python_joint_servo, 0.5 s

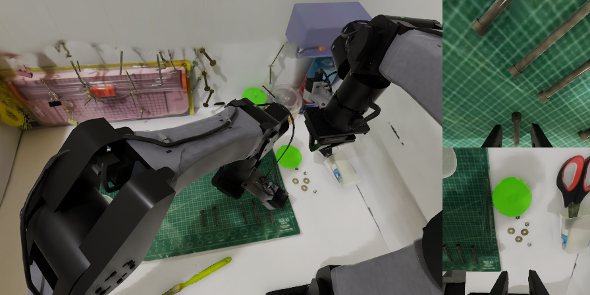R joints -12 93 78 -75 1 -12, 280 -286 132, 0 0 -100, 1 -100 0, 21. L joints -53 128 100 -62 0 78, 257 -108 17, 0 1 -100, -75 67 1, 29. Camera 50 -14 558, 50 -14 -85, -16 -98 6
right.servo_j([-0.206, 1.621, 1.361, -1.305, 0.011, -0.217])
right.gripper.move(0.021)
left.servo_j([-0.925, 2.234, 1.743, -1.078, 0.006, 1.367])
left.gripper.move(0.029)

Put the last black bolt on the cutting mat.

right.servo_j([-0.206, 1.620, 1.356, -1.299, 0.011, -0.215])
right.gripper.move(0.022)
left.servo_j([-0.925, 2.232, 1.730, -1.064, 0.006, 1.367])
left.gripper.move(0.000)
